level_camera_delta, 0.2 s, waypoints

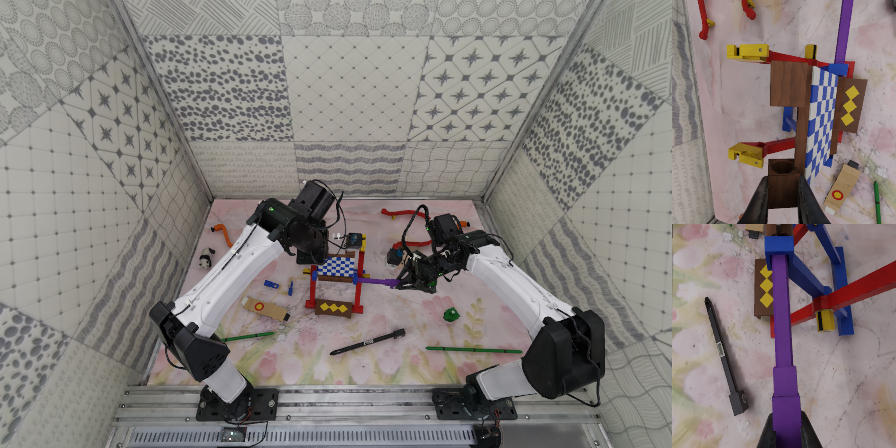R 181 713 378, -59 81 3, 11 4 99, 16. L -32 603 416, 26 89 36, -3 38 -92, 21. Camera 881, 0 77 64, 100 0 0

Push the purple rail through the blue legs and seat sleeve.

R502501500500500500484 L498507502500505498479
